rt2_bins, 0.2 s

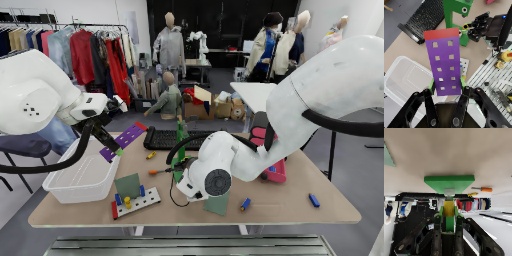R 457 9 84, 82 22 -53, -26 97 1, 30. L 368 256 224, 30 -30 -91, -71 -71 0, 70. Camera -118 11 589, 86 -3 -50, -2 -100 2

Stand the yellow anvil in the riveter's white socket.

0 132 130 128 128 128 127 255 128 128 128 128 128 128 162
